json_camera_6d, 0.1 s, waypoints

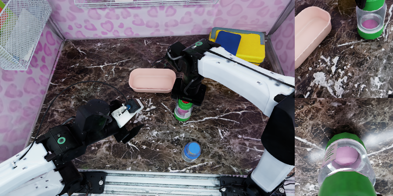R 141 14 633, 6 51 86, 93 28 -23, 53. L -45 62 584, 65 -20 74, 54 80 -26, 81. Camera 699, -8 -46 -88
{"right": {"position": [0.141, 0.014, 0.633], "rotation": [0.354, -0.816, 0.456, 0.933, 0.279, -0.226], "gripper": 0.053}, "left": {"position": [-0.045, 0.062, 0.584], "rotation": [0.536, -0.570, -0.623, 0.544, 0.798, -0.261], "gripper": 0.081}}

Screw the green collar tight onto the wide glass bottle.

{"right": {"position": [0.148, 0.012, 0.636], "rotation": [0.349, -0.830, 0.435, 0.933, 0.262, -0.248], "gripper": 0.011}, "left": {"position": [-0.050, 0.052, 0.574], "rotation": [0.515, -0.578, -0.633, 0.575, 0.780, -0.245], "gripper": 0.082}}
